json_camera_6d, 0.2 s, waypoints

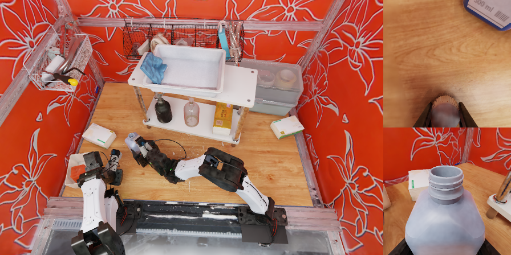R -241 85 935, -70 -46 54, 69 -62 37, 64. L -339 218 947, 7 15 99, 99 14 -10, 30. Camera 932, 0 -55 -84
{"right": {"position": [-0.241, 0.085, 0.935], "rotation": [-0.168, -0.638, -0.752, 0.691, -0.620, 0.371], "gripper": 0.064}, "left": {"position": [-0.339, 0.218, 0.947], "rotation": [0.149, -0.979, 0.141, 0.986, 0.136, -0.095], "gripper": 0.030}}

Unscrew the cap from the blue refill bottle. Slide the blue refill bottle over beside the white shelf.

{"right": {"position": [-0.247, 0.086, 0.935], "rotation": [-0.126, -0.636, -0.762, 0.700, -0.601, 0.386], "gripper": 0.023}, "left": {"position": [-0.339, 0.219, 0.947], "rotation": [0.150, -0.979, 0.141, 0.986, 0.137, -0.097], "gripper": 0.000}}
